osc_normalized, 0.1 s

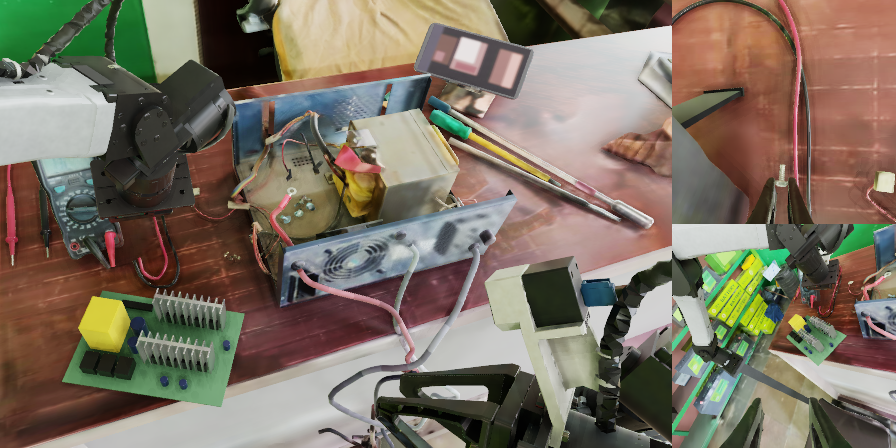R 6 -109 238, 64 68 -36, 47 -71 -53, 34. L 364 68 38, 42 14 -90, 10 -99 -11, 11. Camera -81 3 573, 55 -25 -80, -26 -96 12

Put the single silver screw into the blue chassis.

[0.000, 0.000, 0.000, 0.000, 0.000, 0.000, 0.26, 0.000, 0.000, 0.000, 0.000, 0.000, 0.000, 0.85]
